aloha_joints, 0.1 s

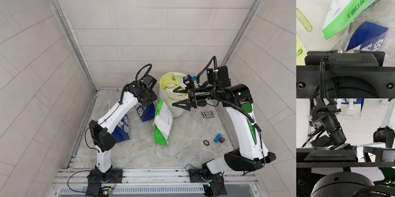R joints 19 86 122 -75 -52 -39, 240 -76 478, 18 90 -40, -98 16 -10, 73. L joints -37 110 122 -69 -3 -70, 379 25 292, 46 -30 -84, -41 76 -50, 32. Camera -131 56 899, 65 -1 -76, -1 -100 1
[-0.643, 1.914, 2.124, -1.196, -0.044, -1.216, 0.36, 0.339, 1.494, 2.132, -1.316, -0.900, -0.676, 0.81]

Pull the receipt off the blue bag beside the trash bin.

[-0.650, 1.912, 2.134, -1.176, -0.023, -1.214, 0.35, 0.337, 1.481, 2.115, -1.370, -0.920, -0.668, 0.81]
